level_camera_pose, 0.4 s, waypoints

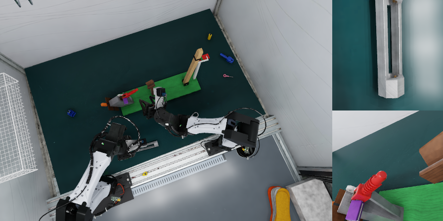R -94 938 290, -64 31 70, 73 53 43, 56. L -166 1025 71, 33 94 3, 23 -4 -97, 51. Camera 1093, 0 97 25, 100 0 0
R476734322436531570573553543056 L458756268533594503523496403051

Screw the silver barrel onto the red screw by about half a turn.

R478734322436532570573553543056 L458756267533594509526500403052
